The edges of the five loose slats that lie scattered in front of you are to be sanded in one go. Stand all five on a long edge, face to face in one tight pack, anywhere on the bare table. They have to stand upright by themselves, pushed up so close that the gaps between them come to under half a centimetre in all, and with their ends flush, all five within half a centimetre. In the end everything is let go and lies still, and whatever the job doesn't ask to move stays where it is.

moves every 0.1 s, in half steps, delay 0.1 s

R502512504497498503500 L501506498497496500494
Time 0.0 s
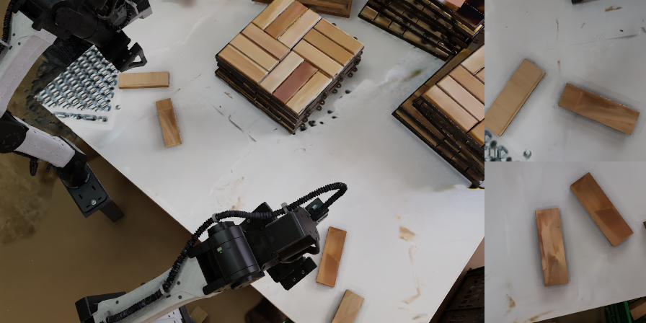C568 R521707295538587530560501420094 L437709405536589527562499422094

R505526509495498506500 L501512498496492502494
R510552519488496514494 L505526497492482504500
R515574528485494518494 L508536494489472504500
R515562523486496514500 L508528496490474502500
R517562520484498513500 L510530501492466501500
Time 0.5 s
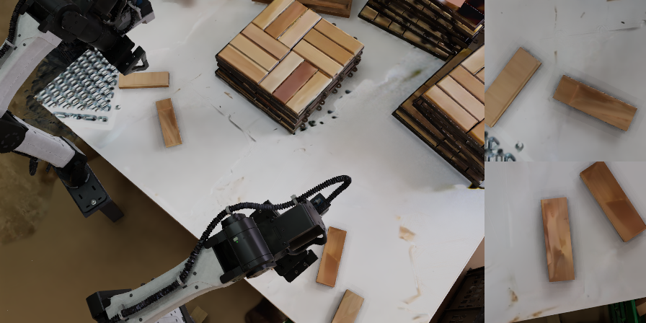C568 R522714298530592527563502422089 L437713403532592525567497425089

R519562521483498511500 L512532502490462499500
R517560520485498511500 L513536500489464501500
R518574523482498516500 L512538502487460503500
R518576523482498516500 L513542503487456503500
R515562520484498513500 L510538501490462502500
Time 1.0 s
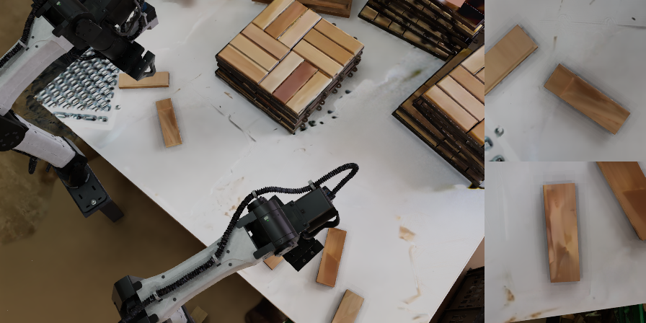C568 R525728304518597518566502425089 L439721402524594523581494441089

R513568519483496514500 L511542499487458503500
R516572518480496515500 L511546499486452504500
R510556513483498511500 L510536501490462502500
R508556512484498513500 L510542498488460505500
R506548508485498511500 L510544498486454504500
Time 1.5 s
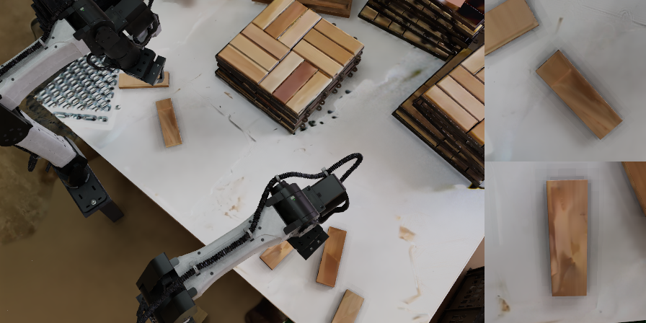C568 R528740308509599511568502427089 L440728400517597519591492459089

R507550511484498513500 L512554495485448506500
R507552514483496514500 L512562492481446507500
R507536511487498510500 L512562492482444509500
R508518506489498504500 L512560492482444509500
R507504504493500499500 L511558491484446507500
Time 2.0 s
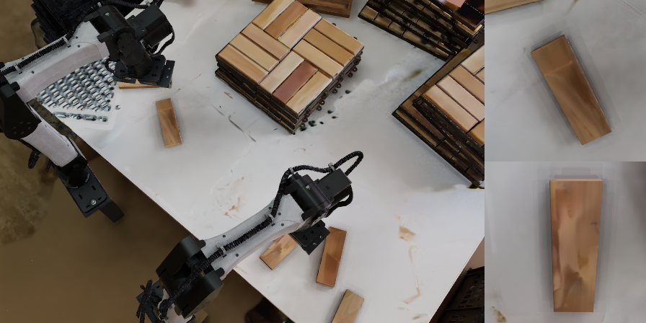C568 R529750311500600504570503428089 L443738398508599512599494486089

R506502502493500499500 L509552489484450507500
R504502501494500500500 L507542488486458504500
R503502500493500502500 L507536485486464504500
R503502500493500502500 L506532484487470503500
R503500500494500500500 L506528484486474504500
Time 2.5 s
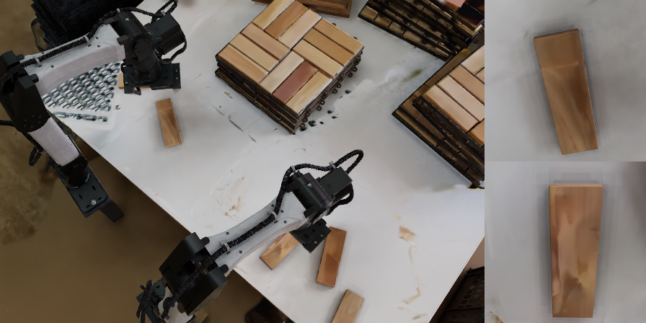C568 R530751312500600503570502429089 L444746398502600507599497512089

R501500498493500502500 L503526484486478504500
R500500497494500500500 L503524484489482504500
R500500497493500502500 L501522483489482504500
R498500499493500502500 L501524483488482505500
R498500499493500502500 L500520484488486505500
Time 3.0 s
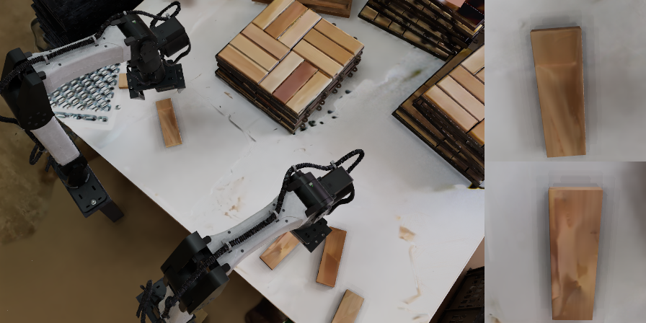C568 R530752313500600503570502429089 L446750397502600504597497524089

R495500496493500502500 L497516485489490504500
R494500492495500503500 L496510486492494504500
R494500492 L496508486492496504500
R495500493 L494508485493496505500
R495500496 L493506486493496505500
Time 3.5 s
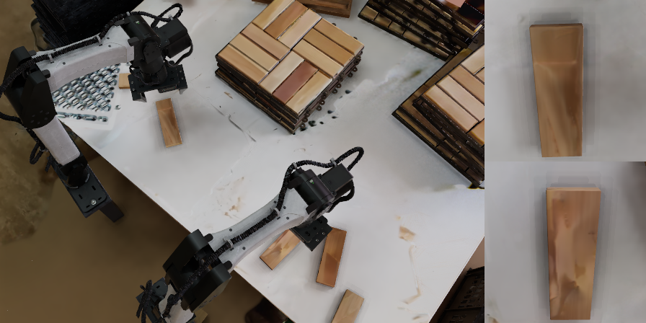C568 R530752313500600501570500429089 L447751397502600502596498526089

L493506486493498505500
L493506489495498503500
L493504489495500503500
L494502492
L494500495
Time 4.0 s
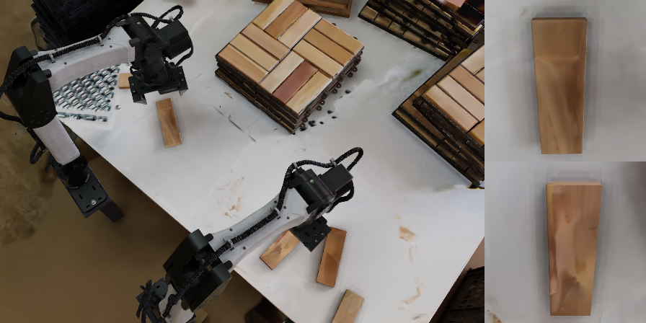C568 R530752312499600500570501429089 L447752396501600500596499528089

L494500495
L494500498
L496500499
hold
hold
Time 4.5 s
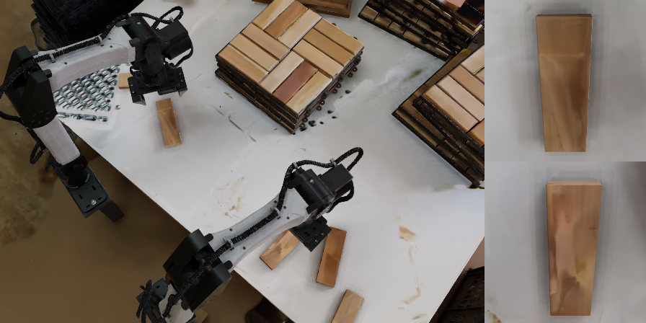C568 R530752312499600500570501429089 L446752395500600499596500528089

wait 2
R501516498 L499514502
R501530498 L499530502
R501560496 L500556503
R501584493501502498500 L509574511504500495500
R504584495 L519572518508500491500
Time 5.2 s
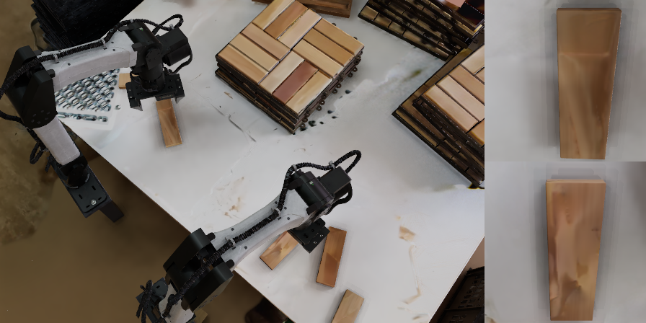C568 R529757311498600499570501429089 L443758393496600496596505528089

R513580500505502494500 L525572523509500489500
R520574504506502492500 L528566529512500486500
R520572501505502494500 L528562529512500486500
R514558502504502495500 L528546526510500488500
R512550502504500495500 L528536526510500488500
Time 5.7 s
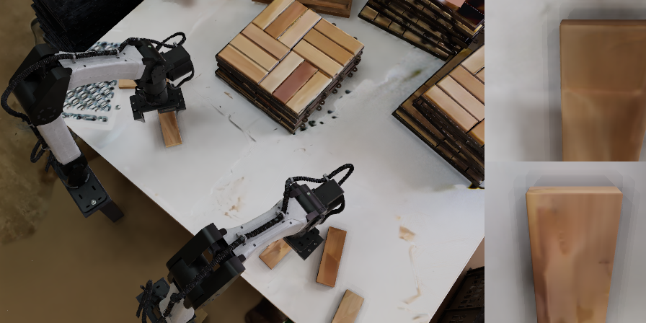C568 R528772310497600498570501428089 L442773392494600495596507528089

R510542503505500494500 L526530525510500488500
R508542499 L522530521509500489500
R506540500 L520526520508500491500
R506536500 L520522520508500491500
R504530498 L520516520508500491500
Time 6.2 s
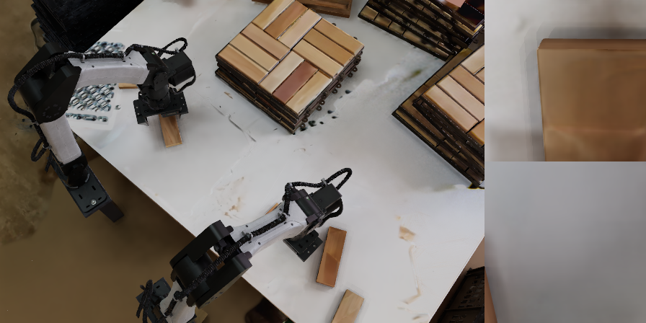C568 R529777311499600500570501428089 L443778393496600496596505528089

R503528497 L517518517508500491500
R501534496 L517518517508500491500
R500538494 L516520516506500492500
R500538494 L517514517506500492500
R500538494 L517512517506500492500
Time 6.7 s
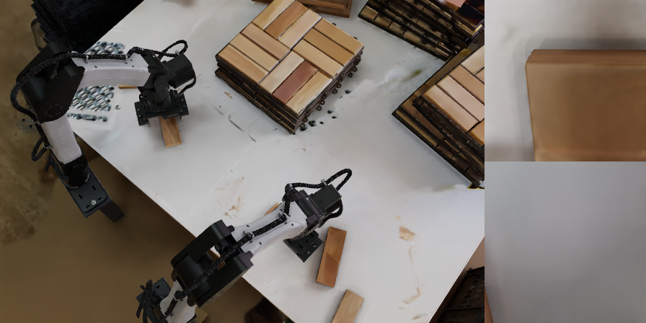C568 R529777311499600500570501428089 L443781393497600496596504528088

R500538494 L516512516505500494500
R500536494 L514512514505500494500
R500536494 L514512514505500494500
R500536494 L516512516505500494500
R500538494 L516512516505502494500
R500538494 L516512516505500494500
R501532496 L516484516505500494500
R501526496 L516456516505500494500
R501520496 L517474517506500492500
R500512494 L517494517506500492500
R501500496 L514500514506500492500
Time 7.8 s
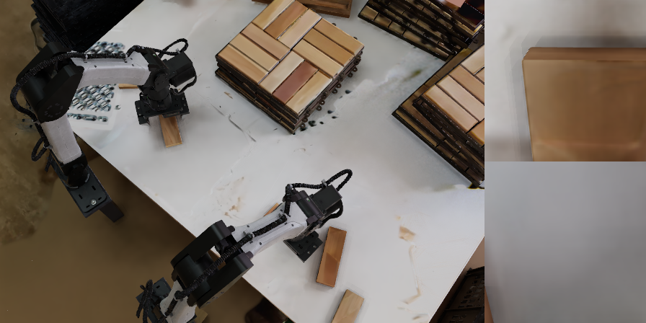C568 R529777311499600500569501428089 L444779394497600496596504528088

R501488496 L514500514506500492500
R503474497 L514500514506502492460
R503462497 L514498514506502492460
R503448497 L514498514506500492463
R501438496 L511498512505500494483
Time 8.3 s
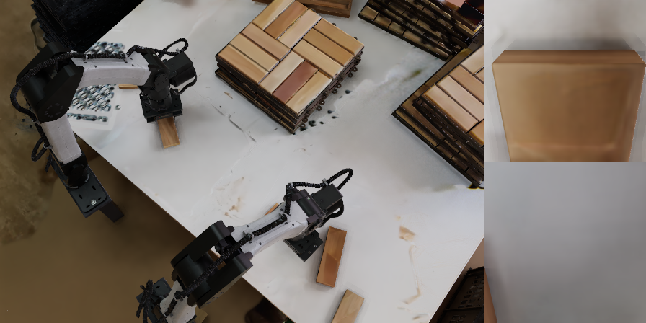C568 R530775311498600500569501428089 L444780394498600497596503528046

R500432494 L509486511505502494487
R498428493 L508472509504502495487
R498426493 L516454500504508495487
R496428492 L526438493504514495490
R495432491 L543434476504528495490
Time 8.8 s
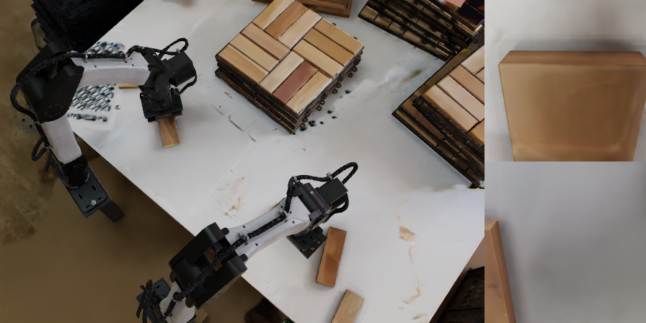C568 R530768311498600500569502428089 L445779394498600497596503527045

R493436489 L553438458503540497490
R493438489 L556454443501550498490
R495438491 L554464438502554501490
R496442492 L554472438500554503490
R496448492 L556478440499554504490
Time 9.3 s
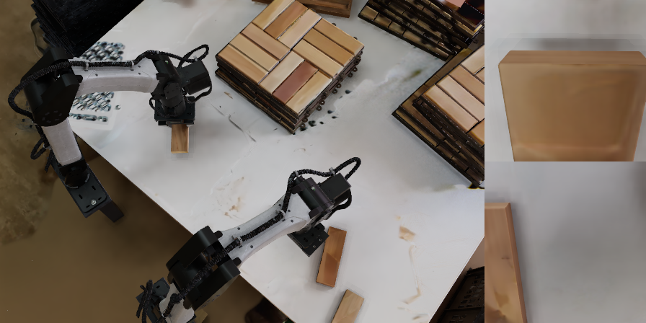C568 R530761311497600499569502428089 L457773386502600500600498500045

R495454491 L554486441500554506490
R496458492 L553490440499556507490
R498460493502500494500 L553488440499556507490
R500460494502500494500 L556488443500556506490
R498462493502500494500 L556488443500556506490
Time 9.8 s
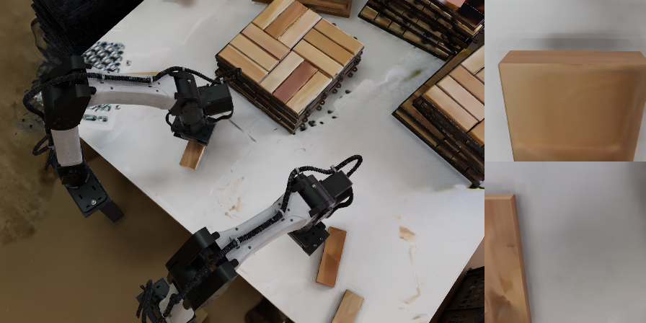C568 R529757311496600499569502428089 L469772374502600499594498466045

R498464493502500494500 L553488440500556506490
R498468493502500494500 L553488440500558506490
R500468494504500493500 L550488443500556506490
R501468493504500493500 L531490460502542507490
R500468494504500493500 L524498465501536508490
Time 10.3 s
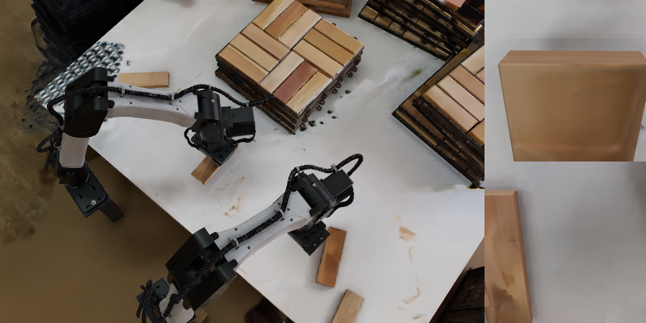C568 R529756311496600499569502428089 L483771362503600499575498434045

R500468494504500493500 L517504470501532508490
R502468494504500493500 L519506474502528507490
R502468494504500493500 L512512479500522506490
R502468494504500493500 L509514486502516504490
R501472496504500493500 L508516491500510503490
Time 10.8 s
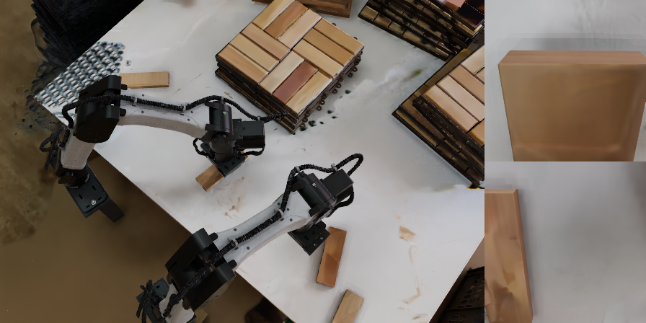C568 R529754311497600499569502428089 L486774358499600499565500424045

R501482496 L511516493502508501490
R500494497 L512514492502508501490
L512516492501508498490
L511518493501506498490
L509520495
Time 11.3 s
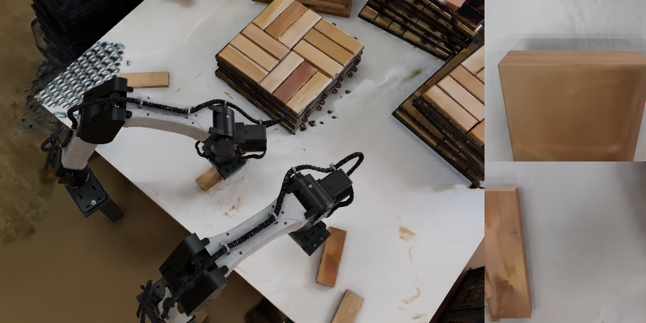C568 R529751310500600501569501428089 L487777358499600499563500422045

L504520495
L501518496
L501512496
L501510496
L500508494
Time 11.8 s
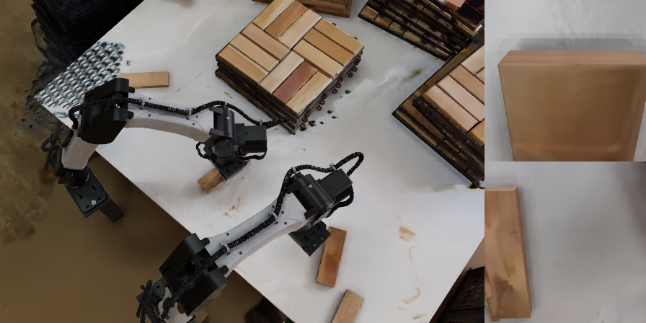C568 R529751310500600501569501428089 L487778358500600499563499422045

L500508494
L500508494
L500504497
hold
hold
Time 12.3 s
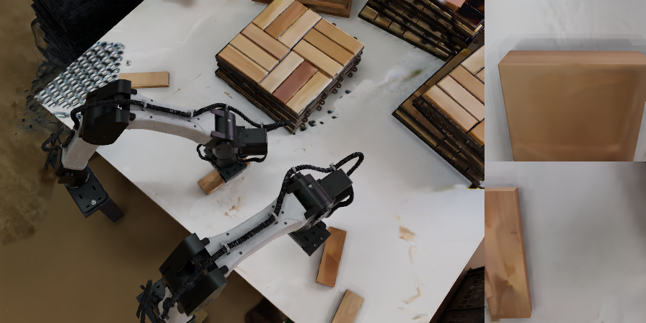C568 R529751310500600501569501428089 L487779357499600499561500421045

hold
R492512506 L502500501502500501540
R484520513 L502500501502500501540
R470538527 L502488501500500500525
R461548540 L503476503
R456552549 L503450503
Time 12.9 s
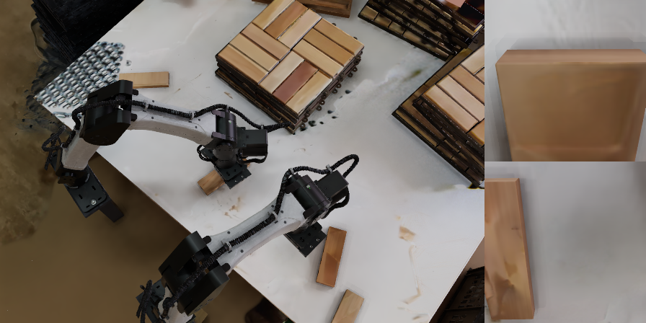C568 R526756310497600498569501428089 L487780357498600499561500421084

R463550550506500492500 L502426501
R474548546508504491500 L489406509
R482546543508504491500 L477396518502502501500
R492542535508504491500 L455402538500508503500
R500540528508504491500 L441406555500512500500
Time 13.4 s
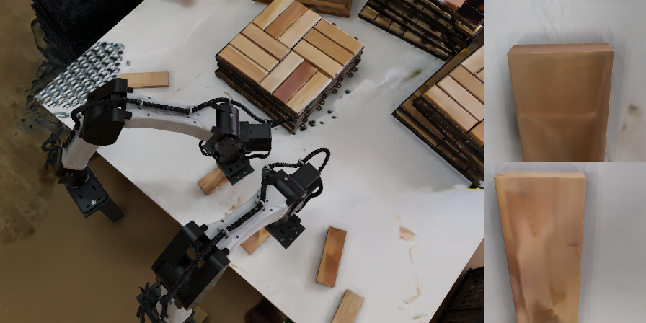C568 R517768317496600497571501429089 L488771357498600499559501419084

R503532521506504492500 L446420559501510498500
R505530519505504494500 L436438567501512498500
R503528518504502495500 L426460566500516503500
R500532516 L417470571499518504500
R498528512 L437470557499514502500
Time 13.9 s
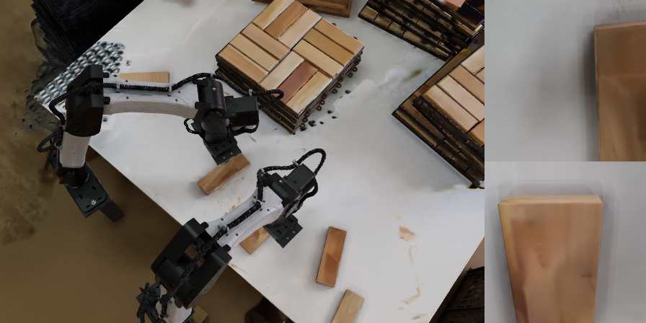C568 R517773318499600500570500428089 L479763370498600499553501415084

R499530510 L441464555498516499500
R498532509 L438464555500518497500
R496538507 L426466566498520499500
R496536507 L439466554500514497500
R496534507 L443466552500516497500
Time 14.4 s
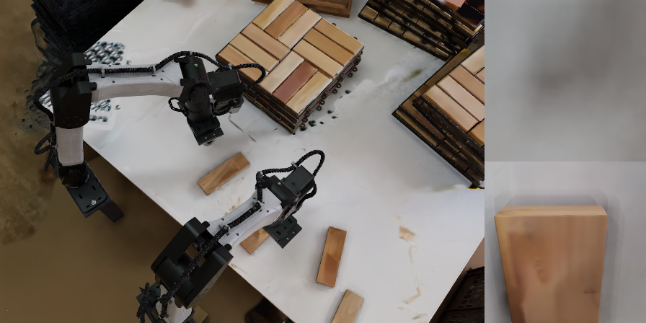C568 R517775318500600501570500428089 L470761383498600499545500411084

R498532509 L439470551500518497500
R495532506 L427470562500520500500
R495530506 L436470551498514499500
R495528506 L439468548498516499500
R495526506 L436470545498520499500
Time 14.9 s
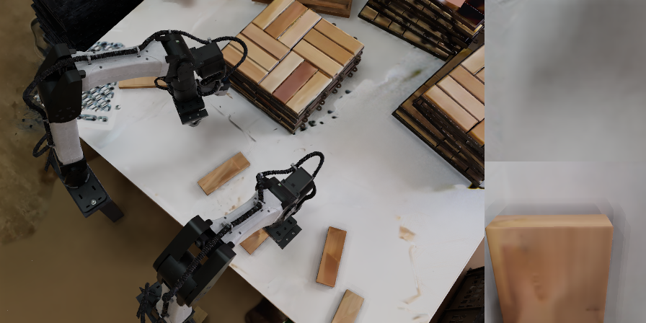C568 R518777319501600501570500428089 L463759394499600500537500407084

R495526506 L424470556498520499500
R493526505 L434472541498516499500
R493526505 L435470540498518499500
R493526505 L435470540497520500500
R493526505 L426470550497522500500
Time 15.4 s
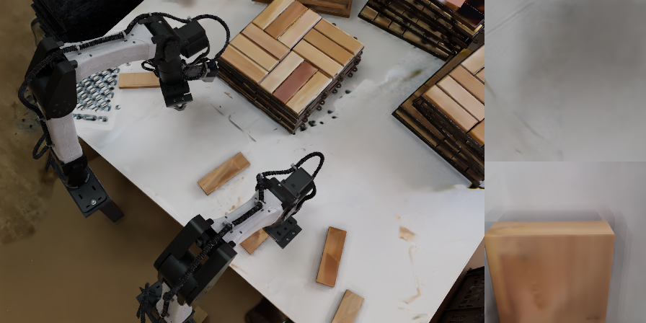C568 R518778319501600501570500428089 L454758405499600500528500404084

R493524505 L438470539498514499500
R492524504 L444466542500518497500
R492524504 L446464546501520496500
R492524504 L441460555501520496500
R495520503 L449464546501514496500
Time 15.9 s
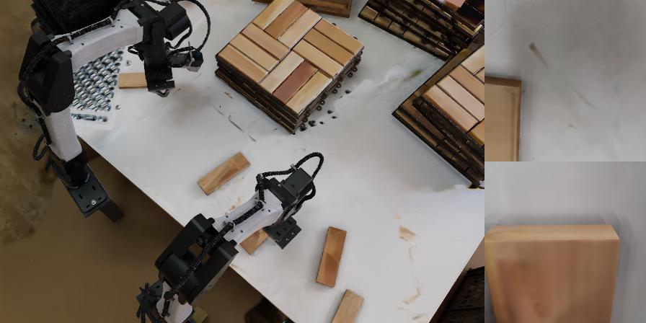C568 R517780319500600501570500428089 L443757417497600500518500402084

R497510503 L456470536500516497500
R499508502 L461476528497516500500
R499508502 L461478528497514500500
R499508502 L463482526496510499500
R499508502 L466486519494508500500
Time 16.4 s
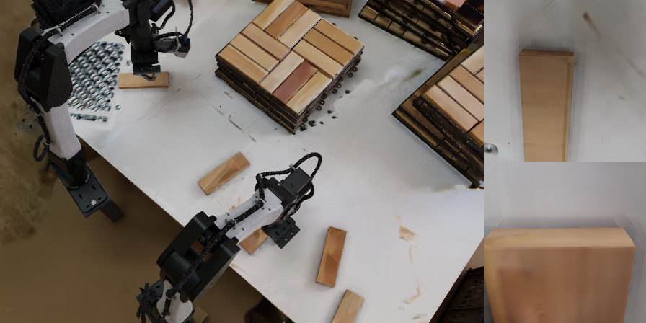C568 R517781319500600500570500428088 L437753425499600502510502401084

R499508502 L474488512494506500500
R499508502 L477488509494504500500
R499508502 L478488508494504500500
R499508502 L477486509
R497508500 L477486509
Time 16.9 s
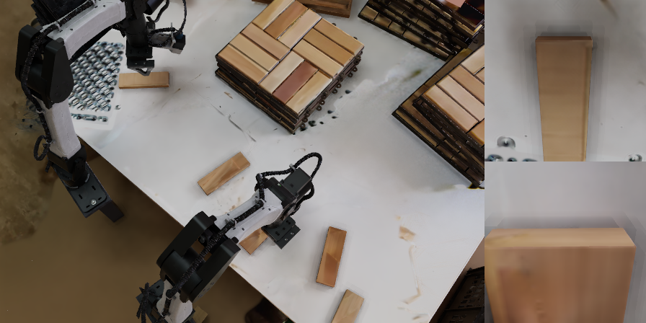C568 R517781319500600500570500428088 L434753429498600501505502400084

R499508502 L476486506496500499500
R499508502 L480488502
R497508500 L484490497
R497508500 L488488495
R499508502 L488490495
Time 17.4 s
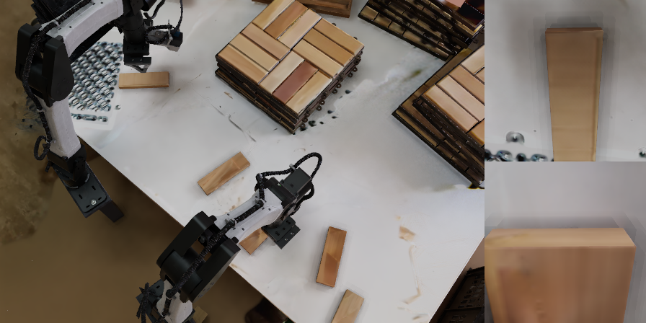C568 R517781319500600500570500428088 L433753430498600502504502400084

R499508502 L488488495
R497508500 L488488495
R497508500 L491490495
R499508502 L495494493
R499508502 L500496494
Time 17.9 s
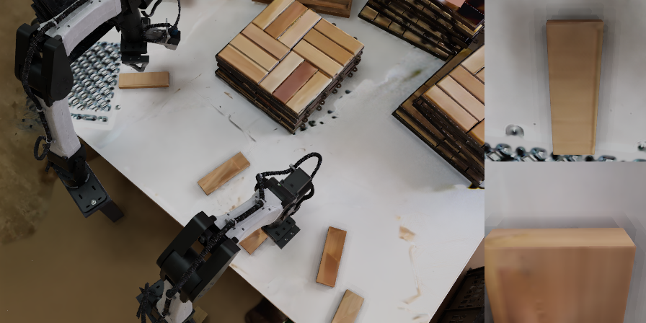C568 R517781319500600500570500428088 L431752430498600501505501400084

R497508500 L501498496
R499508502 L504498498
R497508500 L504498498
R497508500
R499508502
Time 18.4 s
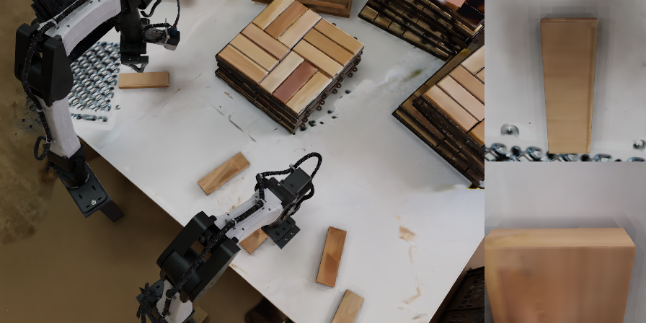C568 R517781319500600500570500428088 L431752430498600499505499400084

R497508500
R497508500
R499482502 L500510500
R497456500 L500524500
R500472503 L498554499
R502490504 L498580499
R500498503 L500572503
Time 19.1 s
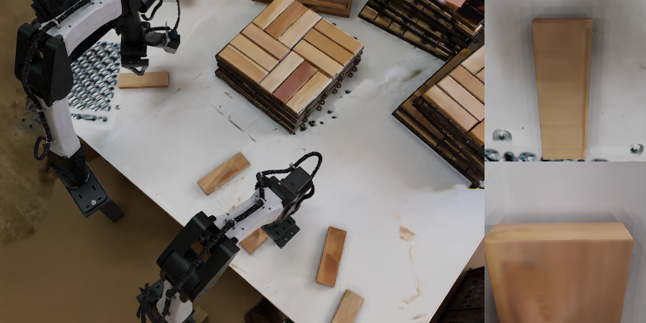C568 R517780319499600499570500428088 L430756428497600497505497400084

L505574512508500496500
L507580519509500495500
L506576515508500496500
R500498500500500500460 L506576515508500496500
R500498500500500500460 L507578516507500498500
